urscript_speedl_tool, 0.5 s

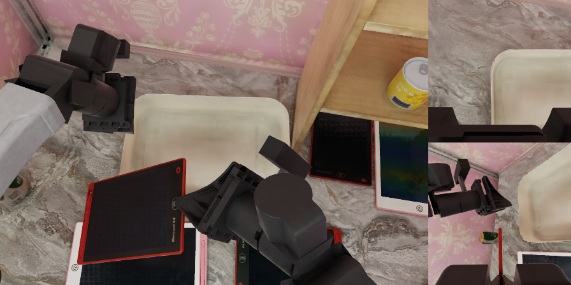R -43 510 138, -65 43 62, 55 83 0, 3. L -180 623 318, 9 91 39, 100 -7 -6, 40. Camera 775, 0 91 42, 100 -1 0

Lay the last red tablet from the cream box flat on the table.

speedl(in_tool([-0.125, -0.012, 0.130, 0.12, -0.17, -0.05]), a=5) # right
rq_move(255) # right
speedl(in_tool([0.029, 0.002, -0.096, -0.07, 0.22, -0.03]), a=5) # left
rq_move(116) # left
